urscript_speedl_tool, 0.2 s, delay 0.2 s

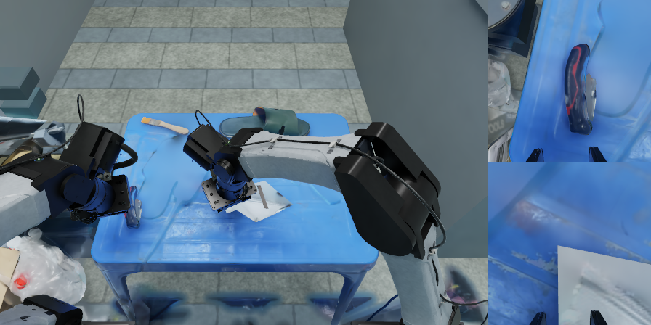R -41 660 380, -12 97 23, 90 1 44, 31. L -266 584 329, -10 91 40, 97 1 24, 32. Camera 692, 0 81 59, 100 0 0

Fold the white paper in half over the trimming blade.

speedl(in_tool([0.002, 0.002, -0.005, 0.00, 0.00, 0.00]), a=5) # right
rq_move(168) # right
speedl(in_tool([0.000, 0.000, 0.000, 0.00, 0.00, 0.00]), a=5) # left
rq_move(167) # left
